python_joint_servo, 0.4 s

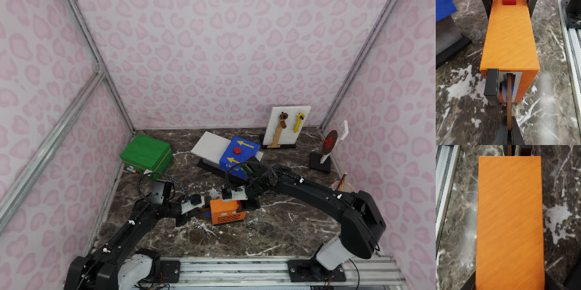R joints 42 92 69 -48 -24 -54, 212 -16 123, -8 50 -87, 99 17 1, 50. L joints -12 61 29 -30 48 55, 187 133 104, 14 -80 -58, -99 -17 0, 4. Camera -111 64 887, 64 -1 -77, -1 -100 0
right.servo_j([0.729, 1.612, 1.204, -0.841, -0.415, -0.936])
right.gripper.move(0.050)
left.servo_j([-0.216, 1.061, 0.499, -0.515, 0.846, 0.963])
left.gripper.move(0.004)

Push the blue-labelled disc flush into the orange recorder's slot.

right.gripper.move(0.008)
left.servo_j([-0.223, 1.055, 0.489, -0.485, 0.848, 0.947])
left.gripper.move(0.014)
